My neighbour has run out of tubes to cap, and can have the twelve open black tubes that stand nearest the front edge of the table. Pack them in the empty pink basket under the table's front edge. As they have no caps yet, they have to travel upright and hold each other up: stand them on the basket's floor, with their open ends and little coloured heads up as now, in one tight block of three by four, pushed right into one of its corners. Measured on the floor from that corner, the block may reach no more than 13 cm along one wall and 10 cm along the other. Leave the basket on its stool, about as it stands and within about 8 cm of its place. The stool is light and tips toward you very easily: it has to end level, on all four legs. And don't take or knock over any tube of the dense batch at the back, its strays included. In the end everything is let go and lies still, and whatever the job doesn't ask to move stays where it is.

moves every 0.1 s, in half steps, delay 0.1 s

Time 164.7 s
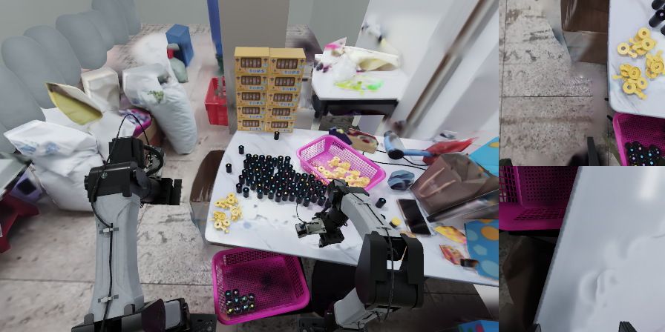C548 R563694337484599498484500599051 L438636345501587549600500497092

R588482527502510495506
R585484526502510495500
R587486525502512495506
R589488524502512495506
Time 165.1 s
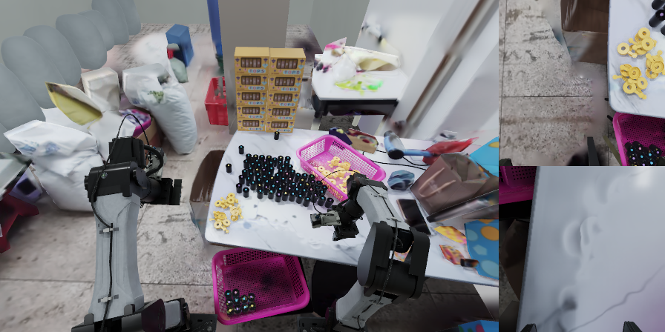C548 R575692343484599500494499600058 L438636345501587549600500497092

R588490523500512496500
R588492523499512494500
R588494523499512494500
R587496521499514494500
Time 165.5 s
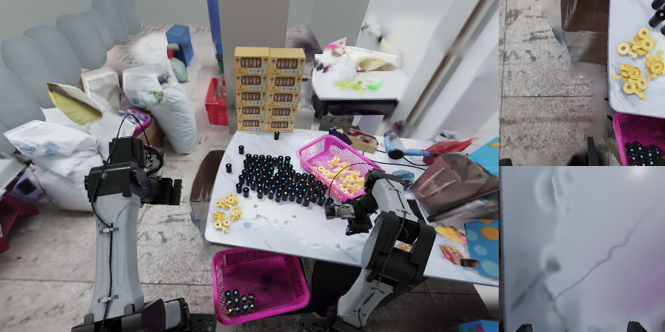C548 R588691348485599502504499600062 L438636345501587549600500497092

R588500520499514494500
R588502520499514494500
R586502519499514494500
R588506518498516496500
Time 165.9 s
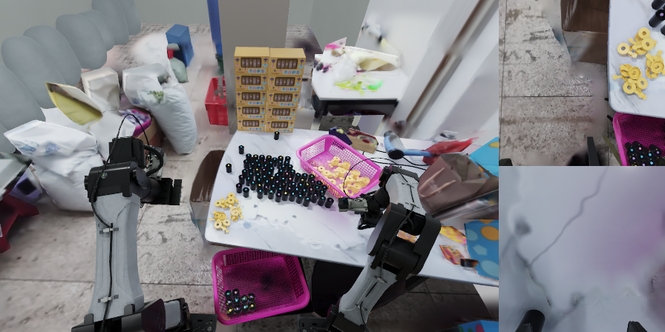C548 R602691353486599503514499599062 L438636345501587549600500497092

R589510517498516496500
R587512516498516496500
R584516516497518495500
R581518515497518495500
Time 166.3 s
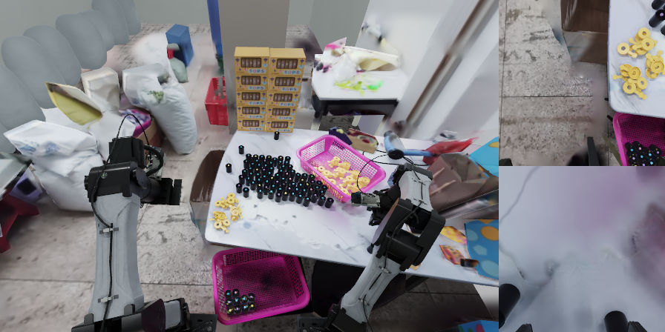C548 R615693358487599505523498597062 L438636345501587549600500497092

R575520512495518496500
R559516504496516497500
R550514500496514497500
R545510498496512497500
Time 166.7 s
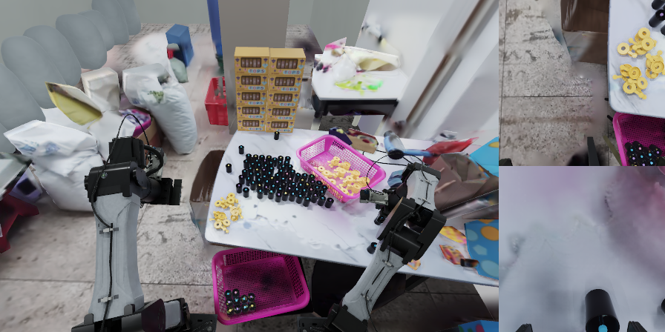C548 R625696362488599506531498595062 L438636345501587549600500497092

R542512498496510497500
R537514496496510497500
R531512494496508497500
R528508494496508497500
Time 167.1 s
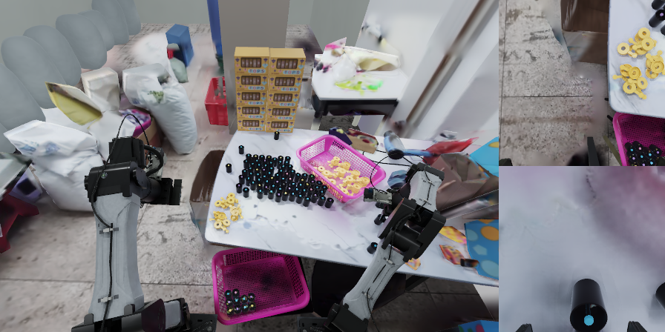C548 R629698364488599506535498594062 L438636345501587549600500497092

R529506491496508497500
R529508491496508497500
R529510491496506497500
R524508489496506497500
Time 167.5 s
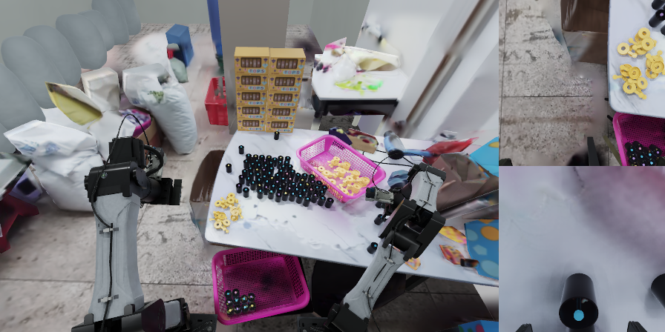C548 R632699365489599507537498593062 L438636345501587549600500497092

R518506488496504497500
R516502487496504497500
R516500487
R516500487
R514502488
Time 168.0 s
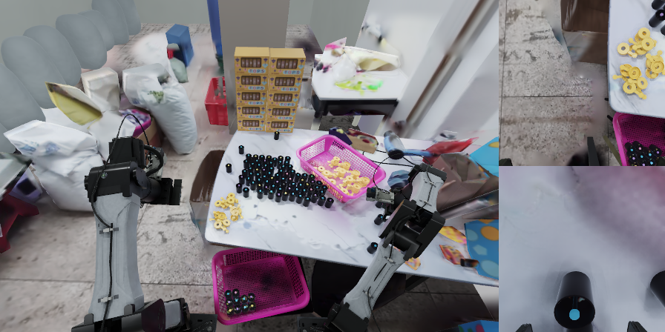C548 R633700365489599507538498593062 L438636345501587549600500497092

R511502487
R507502492
R503502496
hold
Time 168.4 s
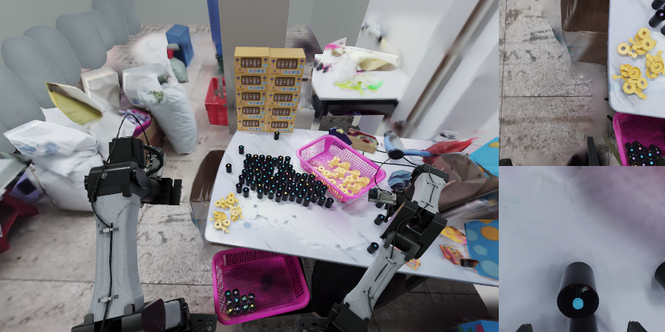C548 R634700363490599506539499592062 L438636345501587549600500497092

hold
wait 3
R493508499
R488518500
R482524496
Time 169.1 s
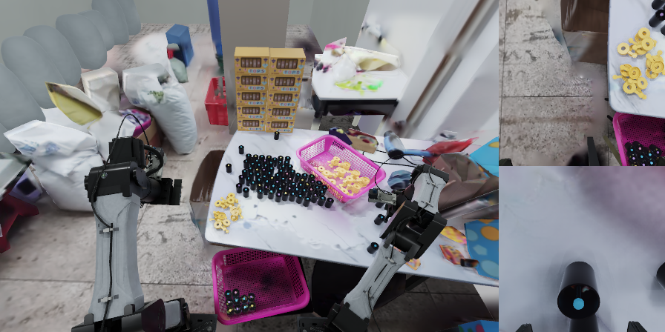C548 R634701363490599505539499592062 L438636345501587549600500497092

R481514494
R487504498
R491498500
R493498504
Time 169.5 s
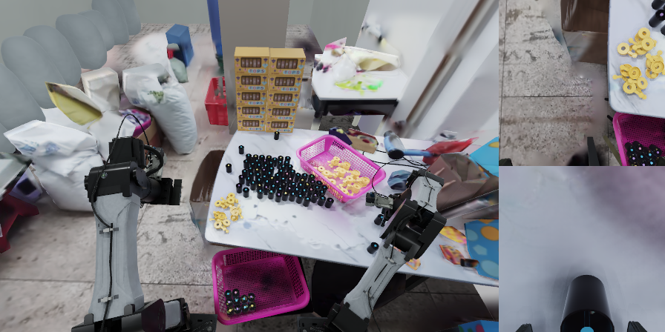C548 R634706362488599504540501592062 L438636345501587549600500497092

R492500502
R492500502
R491500500
R491496500
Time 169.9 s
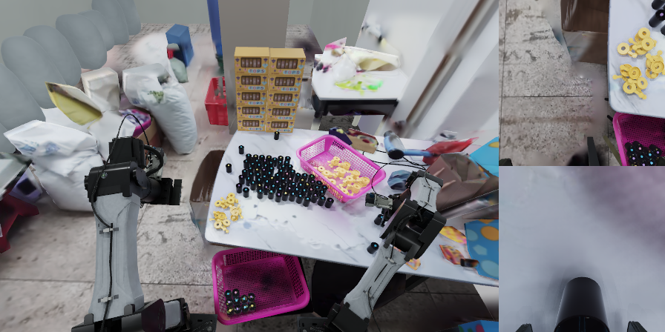C548 R634707363489599504540500592062 L438636345501587549600500497092

R491496500
R491496500
R491496500
R491496500
R491492500
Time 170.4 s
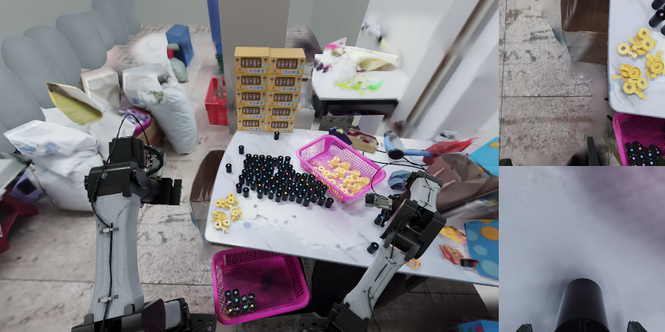C548 R634708363489599504540501592062 L438636345501587549600500497092

R493488504
R496484505
R498484505
R500484504
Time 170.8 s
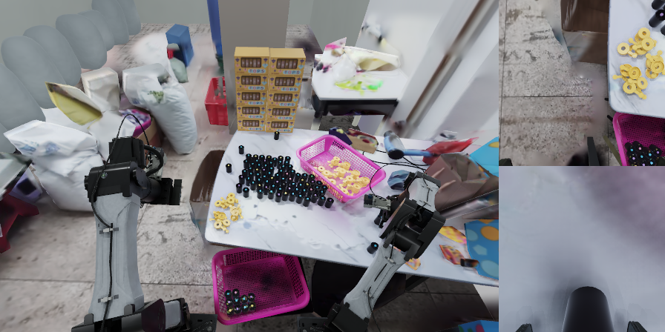C548 R633709362488599503540502592062 L438636345501587549600500497092

R501490502
R500496500
hold
hold
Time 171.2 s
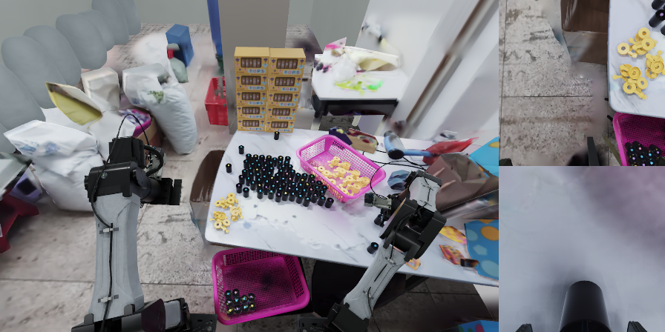C548 R633707363489599505539500592062 L438636345501587549600500497092

hold
hold
R500500500500498500460
R500500500500498500460
R500500500500500500477
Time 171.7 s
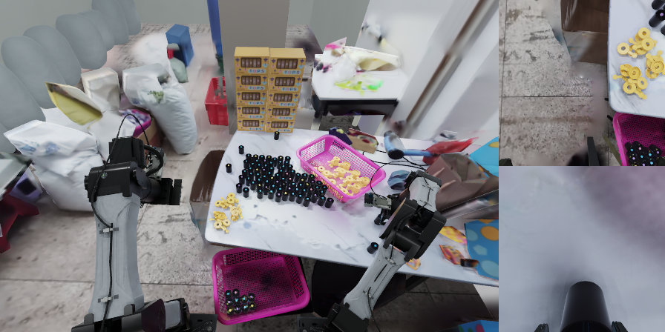C548 R633707363489599505539500592034 L438636345501587549600500497092

R500500500500500500491
R500500500500500500491
R500500500500500500491
R500480500
R500460500498498501490
R475454496500492500490
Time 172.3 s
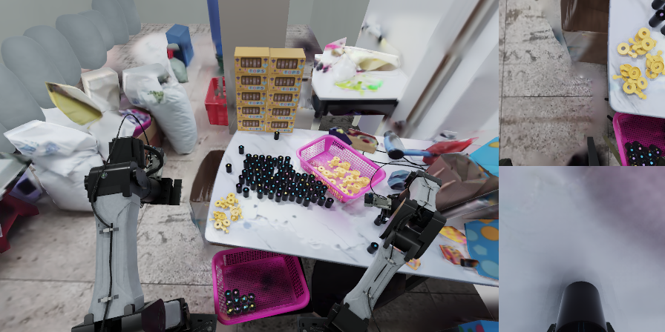C548 R632706362488599503539501592027 L438636345501587549600500497092

R456458495504484495490
R441474484504482498490
R431478478502478499490
R430482472500476500490
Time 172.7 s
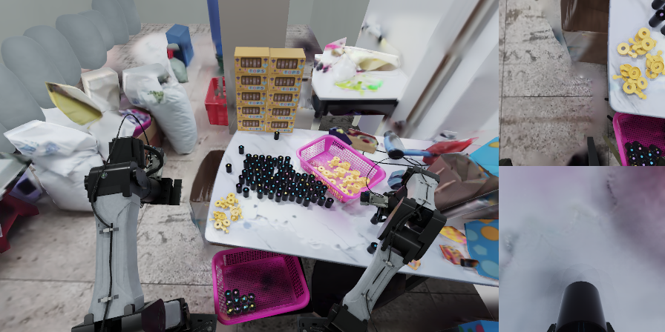C548 R624700360489599504534500594027 L438636345501587549600500497092

R435486474498478501490
R433486477500476500490
R431486474500476500490
R434488475500478500490
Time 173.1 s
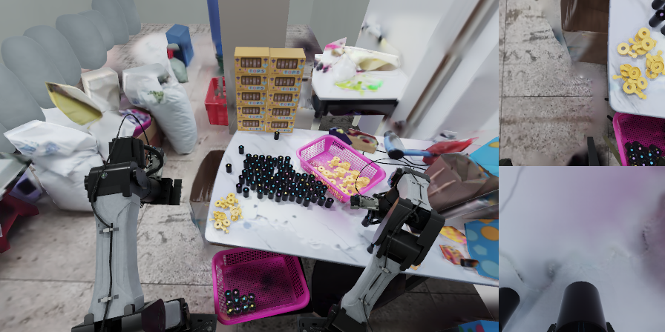C548 R613696356488599502524501597027 L438636345501587549600500497092

R435488477500478500490
R431490474500476500490
R435494474499478498490
R434494475499478498490
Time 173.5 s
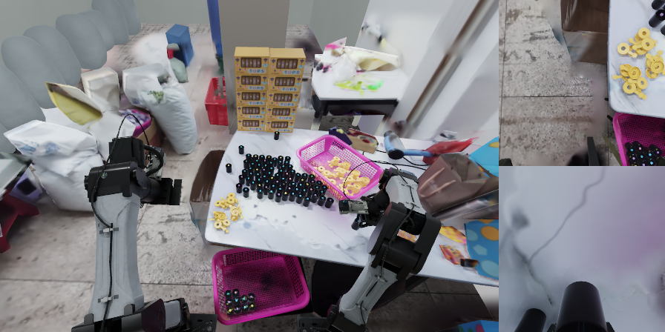C548 R600694351488599501513500599027 L438636345501587549600500497092

R431494474499478498490
R436496476497478499490
R436496476497478499490
R433500473497478499490
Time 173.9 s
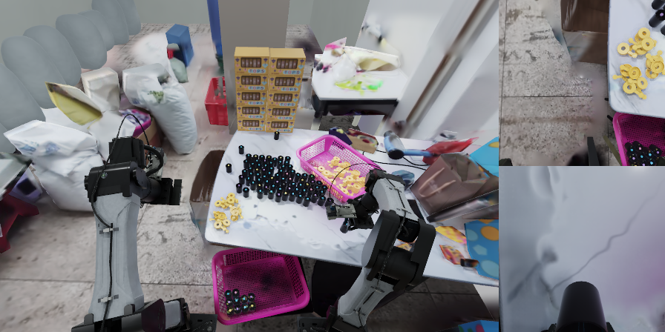C548 R588691347488599501501499600027 L438636345501587549600500497092

R437502473497480499490
R435502474497480499490
R433504473497480499490
R435506474497482499490
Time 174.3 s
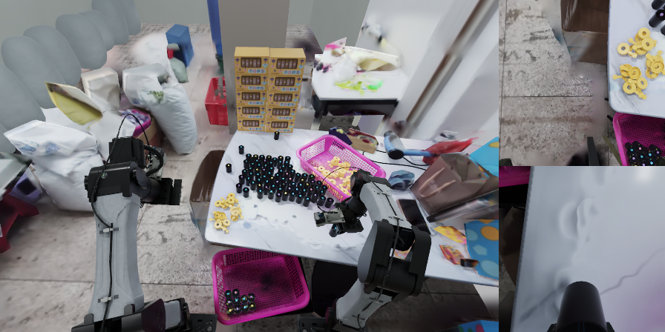C548 R576690343488599499488499599027 L438636345501587549600500497092

R435508474497484499490
R433510473497486499490
R436510476497486499490
R435512474497486499490
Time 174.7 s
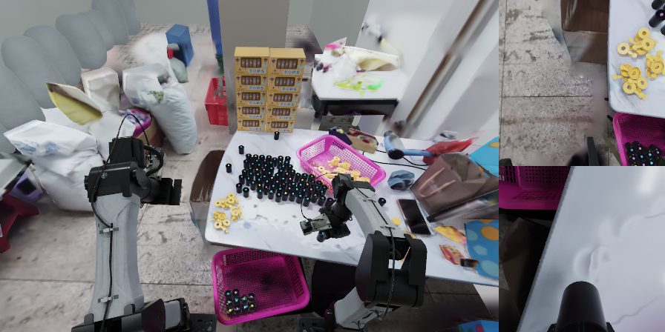C548 R564690338489599498475499597027 L438636345501587549600500497092

R431516474496486500490
R435518474496488500490
R435520474496488500490
R433524473496488500490
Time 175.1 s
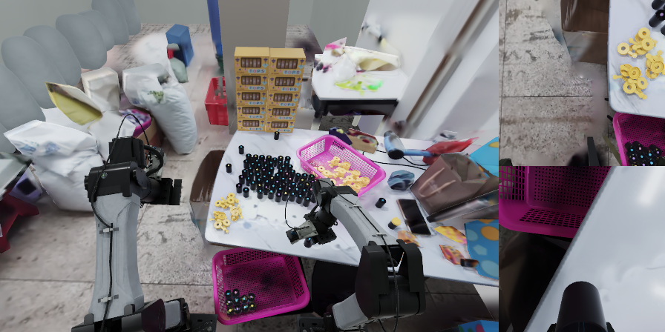C548 R552692334489599498465498593027 L438636345501587549600500497092

R435524474496488500490
R435528474495490498490
R433532473495488498490
R440532474495490498490
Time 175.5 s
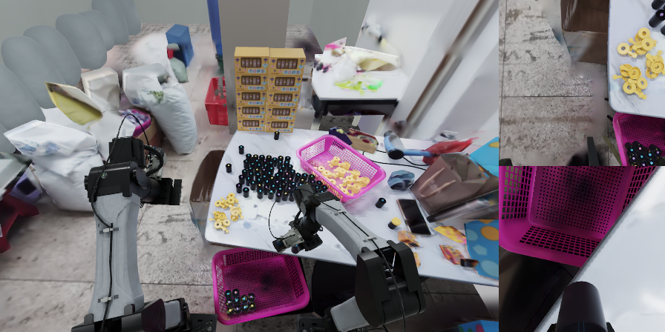C548 R541695330489599497454498589027 L438636345501587549600500497092

R442538473495490498490
R439546472492488498490
R443546472492488498490
R445556471488488495490
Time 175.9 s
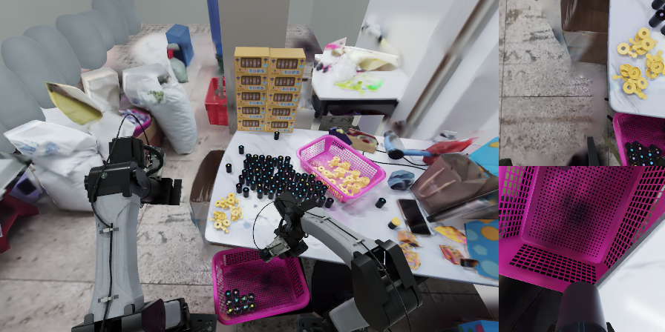C548 R529699327489599499445495584027 L438636345501587549600500497092

R446566468488488495490
R451564470488488495490
R455568468487488493490
R452574471490486494490
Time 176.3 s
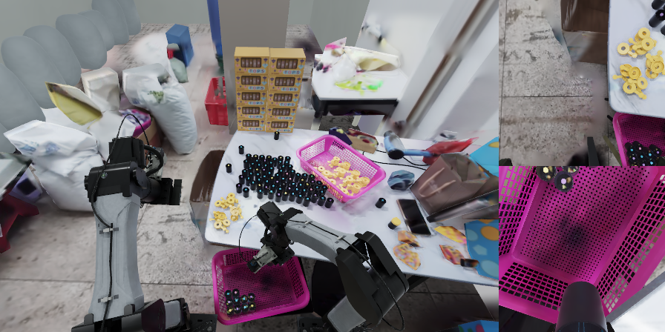C548 R519706324489599497437495578027 L438636345501587549600500497092

R459574470489486492490
R464578467488486491490
R464580472489486492490
R469578473491486491490
